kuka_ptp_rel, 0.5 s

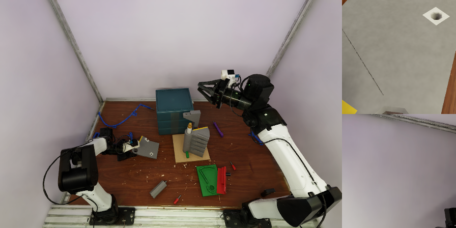R joints 17 80 92 -16 -41 75, 361 -73 474, 52 85 -5, 15 -15 -98, 20. L joints 11 97 48 -31 42 86, 310 254 35, 27 -64 -72, -96 -26 -13, 42. Camera -110 35 874, 64 1 -77, 2 -100 0

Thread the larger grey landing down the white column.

R: GRIP(20.2)
L: PTP_REL {A1 0.04, A2 0.27, A3 0.12, A4 -0.12, A5 0.07, A6 0.37}
L: GRIP(0.0)
